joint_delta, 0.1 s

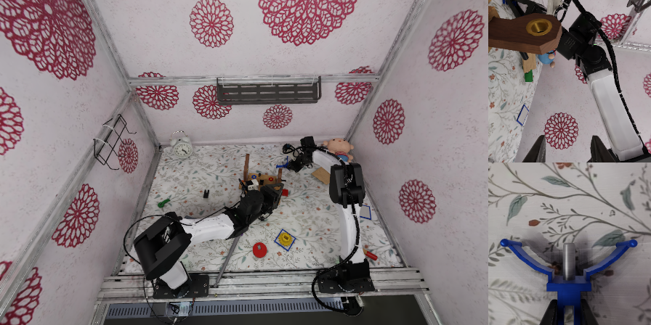R joints 6 140 110 -35 -18 -32, 555 -196 26, 38 35 -85, 67 -74 0, 16. L joints -56 92 47 36 -8 -97, 288 -79 219, 66 -73 -17, 18 -6 98, 37. Camera -133 65 891, 64 -1 -77, -3 -100 -1

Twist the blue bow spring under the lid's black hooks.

R500497503494500500484 L500500500500500500501
